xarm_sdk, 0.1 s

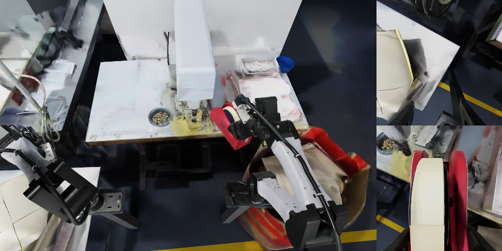R 227 -248 169, 57 30 -77, 43 -90 -3, 65. L 139 477 123, 23 19 -95, 47 -88 -7, 52. Camera -193 -36 878, 52 -3 -85, -5 -100 0
right.set_servo_cartesian([227.4, -247.8, 169.3, -177.9, -39.6, 24.4])
right.set_gripper_position(601)
left.set_servo_cartesian([139.2, 477.4, 122.6, -176.1, -17.3, 26.6])
left.set_gripper_position(485)

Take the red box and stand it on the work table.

right.set_servo_cartesian([199.5, -194.3, 198.1, -178.5, -44.3, 47.7])
right.set_gripper_position(216)
left.set_servo_cartesian([170.4, 418.0, 162.6, -185.4, -30.0, 10.3])
left.set_gripper_position(582)
